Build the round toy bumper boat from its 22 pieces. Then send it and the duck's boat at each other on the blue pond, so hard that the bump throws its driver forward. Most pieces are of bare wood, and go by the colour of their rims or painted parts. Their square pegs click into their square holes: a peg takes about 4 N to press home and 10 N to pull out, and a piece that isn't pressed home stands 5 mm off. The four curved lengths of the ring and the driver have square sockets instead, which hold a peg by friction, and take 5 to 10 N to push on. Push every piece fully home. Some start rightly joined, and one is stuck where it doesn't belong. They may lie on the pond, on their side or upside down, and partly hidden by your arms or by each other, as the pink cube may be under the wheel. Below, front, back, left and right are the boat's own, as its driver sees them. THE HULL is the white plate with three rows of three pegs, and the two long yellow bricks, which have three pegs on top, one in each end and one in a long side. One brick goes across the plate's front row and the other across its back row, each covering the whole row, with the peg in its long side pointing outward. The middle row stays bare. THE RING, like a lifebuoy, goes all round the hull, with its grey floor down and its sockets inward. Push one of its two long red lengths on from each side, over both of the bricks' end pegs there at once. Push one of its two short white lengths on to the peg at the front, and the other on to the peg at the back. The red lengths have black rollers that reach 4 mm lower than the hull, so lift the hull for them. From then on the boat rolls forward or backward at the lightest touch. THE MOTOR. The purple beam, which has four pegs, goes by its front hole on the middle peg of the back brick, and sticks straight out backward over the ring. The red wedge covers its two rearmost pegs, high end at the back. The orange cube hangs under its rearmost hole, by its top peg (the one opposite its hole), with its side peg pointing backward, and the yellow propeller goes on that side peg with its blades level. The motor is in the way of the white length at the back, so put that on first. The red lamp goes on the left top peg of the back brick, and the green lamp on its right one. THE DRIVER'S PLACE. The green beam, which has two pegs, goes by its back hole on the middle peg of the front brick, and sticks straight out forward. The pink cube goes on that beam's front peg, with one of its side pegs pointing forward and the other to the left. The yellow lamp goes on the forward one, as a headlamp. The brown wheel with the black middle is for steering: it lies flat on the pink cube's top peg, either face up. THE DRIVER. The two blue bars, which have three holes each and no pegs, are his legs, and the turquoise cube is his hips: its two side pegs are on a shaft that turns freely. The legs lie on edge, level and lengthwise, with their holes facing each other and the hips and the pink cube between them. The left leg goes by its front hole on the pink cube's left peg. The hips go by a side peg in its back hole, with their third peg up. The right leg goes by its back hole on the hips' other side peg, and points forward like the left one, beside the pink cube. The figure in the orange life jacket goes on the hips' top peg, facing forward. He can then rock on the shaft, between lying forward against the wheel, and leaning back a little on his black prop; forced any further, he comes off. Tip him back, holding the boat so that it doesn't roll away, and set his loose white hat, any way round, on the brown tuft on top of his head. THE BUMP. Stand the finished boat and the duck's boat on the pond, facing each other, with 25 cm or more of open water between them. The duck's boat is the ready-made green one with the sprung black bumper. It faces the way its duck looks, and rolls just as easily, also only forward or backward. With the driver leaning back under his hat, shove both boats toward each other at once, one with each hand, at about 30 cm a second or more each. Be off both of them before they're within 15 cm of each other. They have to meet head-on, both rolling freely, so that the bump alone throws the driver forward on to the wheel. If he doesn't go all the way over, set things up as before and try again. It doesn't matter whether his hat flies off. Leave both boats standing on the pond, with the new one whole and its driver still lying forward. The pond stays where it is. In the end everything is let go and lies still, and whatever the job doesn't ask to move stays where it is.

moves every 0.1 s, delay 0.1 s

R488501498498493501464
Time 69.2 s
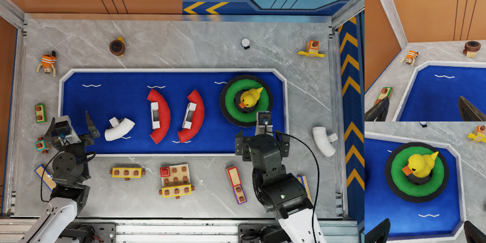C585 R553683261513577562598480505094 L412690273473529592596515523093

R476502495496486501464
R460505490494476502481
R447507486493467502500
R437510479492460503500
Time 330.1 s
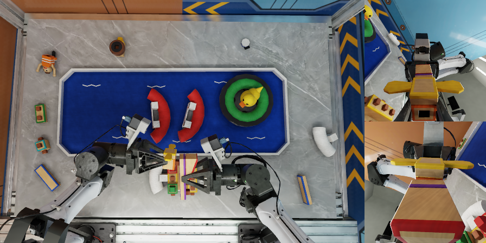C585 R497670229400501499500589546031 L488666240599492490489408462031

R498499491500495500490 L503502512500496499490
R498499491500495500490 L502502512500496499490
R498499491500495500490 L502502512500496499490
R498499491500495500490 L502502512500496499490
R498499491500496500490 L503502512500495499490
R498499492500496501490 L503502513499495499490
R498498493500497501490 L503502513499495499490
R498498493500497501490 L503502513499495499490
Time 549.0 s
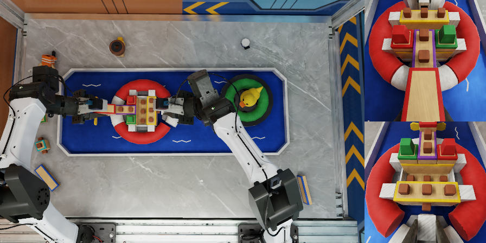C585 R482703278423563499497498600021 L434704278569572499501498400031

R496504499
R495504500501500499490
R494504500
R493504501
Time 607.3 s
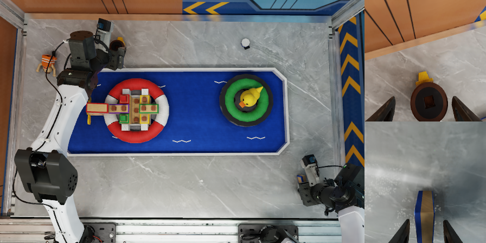C585 R600715214499600500597501524042 L440704334523571567595499469077

L504516501
L504516501
L503516501
L503516501
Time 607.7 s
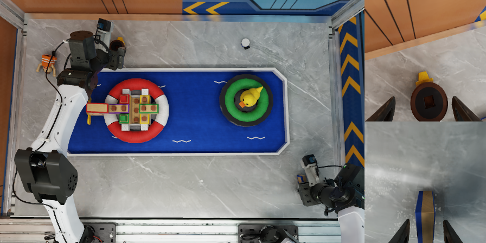C585 R600714214499600500597501524042 L440705334523571567595499469077

L503514501
L503510501
L503507501
L503507502
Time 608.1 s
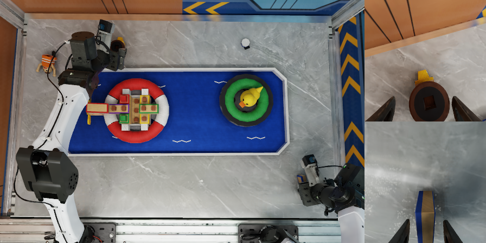C585 R600714214499600500597501524042 L441706334523572566595498469077

L503507501
L504507501
L504507501
L506507502500502500500
L509507503501503500500
L511507503501504500500
L508507503500503500500
L504507502500501500500
L502507501
L502508500
L502508500
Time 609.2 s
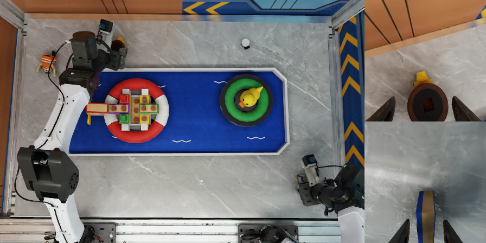C585 R600714214499600500597501524042 L441706334523571566595499469077

L502508500
L502508500
L502508500
L502508500
L502508499
L501508498
L501507498
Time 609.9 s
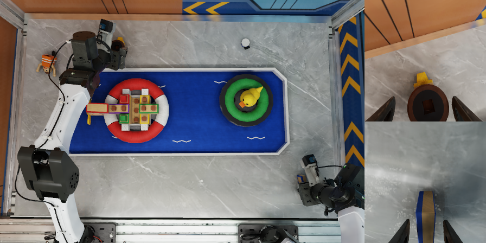C585 R600714214499600500597501524042 L441706335523571566595499469077

L501506498
L501507498
L501507498
L501507498
L501507498
L501507498
L502507498
L501506498
L501505498
L501503498
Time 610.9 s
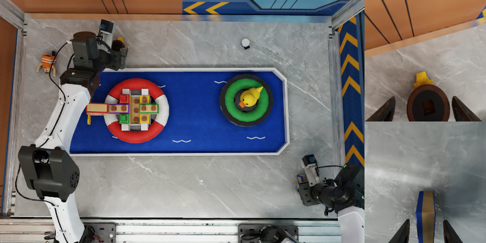C585 R600714214499600500597501524042 L441707335523571566595499469077

L501503498
L501502498
L502501499
L501501499
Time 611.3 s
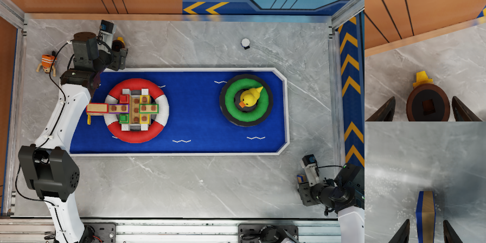C585 R600714214499600500597501524042 L441708334523572566595499469077

hold
L502501499
R500500500500499500460 L502501499499501500460
R500500500500499500460 L502501499499501500460
R500500500500499500480 L501501499499501500460
R500500500500500500486 L501501499499500500460
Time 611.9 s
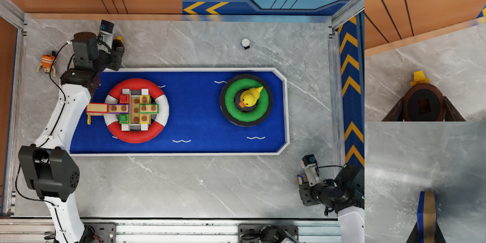C585 R600714214499600500597501524015 L441708334523572566595498468051

R500500500500500500486 L501501499499500500460
R500500500500500500486 L501501499499500500460
L501501499
hold
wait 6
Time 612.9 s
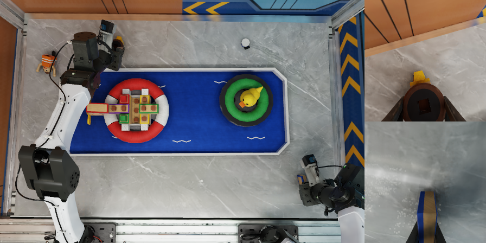C585 R600714214499600500597501524015 L441708334523572566595498468051

hold
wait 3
R499488503502499500490
R497477507
R494470526509495497490
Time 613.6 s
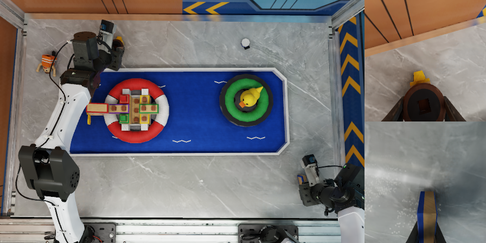C585 R600713215499600501597501525015 L441708334523572566595498468051

R492467545515492495490
R482471560521488495490
R475474569525486496490
R466476571528485497490
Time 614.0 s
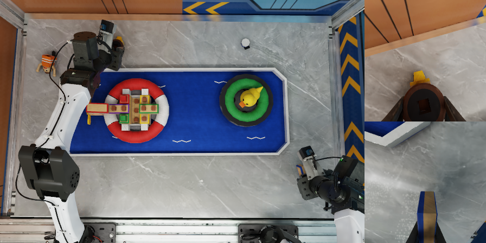C585 R593705228502599516592492539015 L441708334523572566595498468051

R461476572530485499490
R455473569531486502490 L506488498500501498490
R450472566531486504490 L511474497500501497490
R443471559530485506490 L524466486496500489490
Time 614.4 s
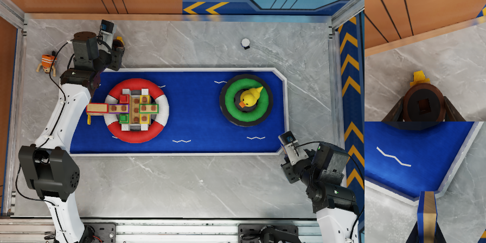C585 R578700247496591541582480553015 L442708334523573564595498468051

R438469555530484508490 L535458477493498481490
R434467548530484510490 L547449465489495471490
R431466543529484512490 L555440456487494464490
R427467534528483513490 L557434450484492461490
